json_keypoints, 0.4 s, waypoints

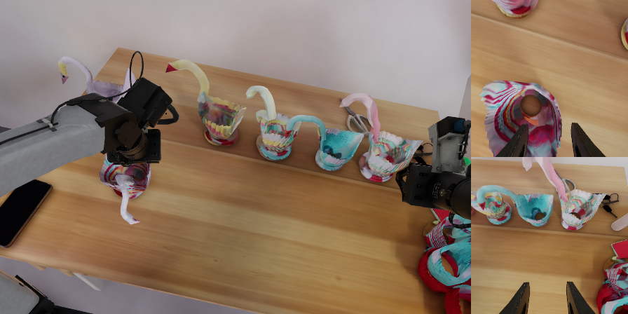R 349 -318 261, 66 6 -75, 9 -100 0, 39. L 360 228 134, 41 16 -90, 31 -95 -2, 45. Camera -3 -1 715, 57 2 -82, 18 -98 10
{"right": {"points": [269.5, -324.6, 350.8, 346.5, -288.5, 261.1, 351.7, -347.2, 261.4]}, "left": {"points": [309.8, 209.5, 241.9, 369.6, 197.4, 133.5, 349.5, 259.1, 135.0]}}

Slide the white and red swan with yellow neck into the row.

{"right": {"points": [269.3, -324.5, 350.7, 346.4, -287.9, 261.1, 351.7, -347.7, 261.4]}, "left": {"points": [367.0, 179.6, 215.8, 403.3, 196.6, 98.0, 355.7, 241.0, 108.2]}}
